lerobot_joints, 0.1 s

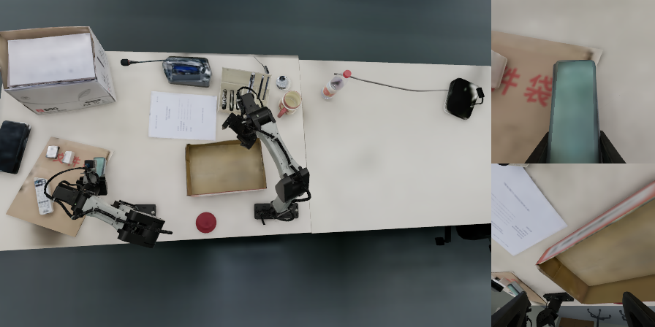R joints 25 104 96 -76 -20 63, 301 -104 173, -5 36 -93, -60 -76 -26, 93. L joints 68 52 24 -43 32 63, 146 435 59, 59 5 -81, 1 -100 -6, 43. Camera 9 8 1331, 15 -14 -98, -1 -99 14
{"right_j1.pos": 25.1, "right_j2.pos": 104.2, "right_j3.pos": 96.4, "right_j4.pos": -76.0, "right_j5.pos": -20.2, "right_j6.pos": 62.6, "right_grip.pos": 99, "left_j1.pos": 67.6, "left_j2.pos": 52.0, "left_j3.pos": 23.5, "left_j4.pos": -43.0, "left_j5.pos": 31.6, "left_j6.pos": 63.0, "left_grip.pos": 46}

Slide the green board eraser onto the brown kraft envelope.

{"right_j1.pos": 25.1, "right_j2.pos": 104.2, "right_j3.pos": 96.4, "right_j4.pos": -76.0, "right_j5.pos": -20.2, "right_j6.pos": 62.6, "right_grip.pos": 100, "left_j1.pos": 82.1, "left_j2.pos": 61.3, "left_j3.pos": 27.8, "left_j4.pos": -47.8, "left_j5.pos": 40.3, "left_j6.pos": 79.4, "left_grip.pos": 0}
